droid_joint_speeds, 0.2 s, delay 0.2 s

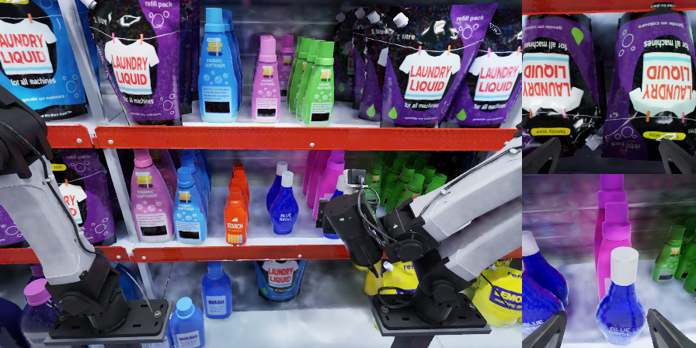R joints 76 60 10 16 77 35, 199 -168 141, 99 -5 -14, -5 -100 -4, 79. L joints 95 94 82 -87 56 -78, 110 588 225, 83 -1 -56, 2 100 0, 92. Camera -326 40 519, 87 -3 -49, -3 -100 1

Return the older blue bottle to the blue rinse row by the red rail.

[-0.28, 0.32, 0.03, 0.56, -0.10, -0.21, 0.16, 0.00, 0.00, 0.00, 0.00, 0.00, 0.00, 0.00]
